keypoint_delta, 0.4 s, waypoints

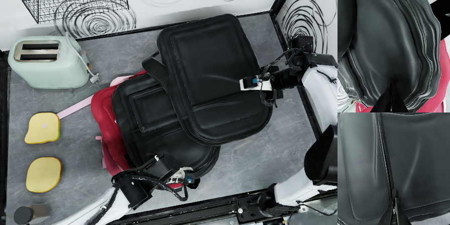R 279 761 348, -45 87 17, -12 -25 96, 7. L -15 820 111, 27 86 44, -6 47 -88, 0. Camera 894, 0 95 33, 100 0 0

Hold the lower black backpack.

R546518539507502508509506496 L495511496489507491491504500
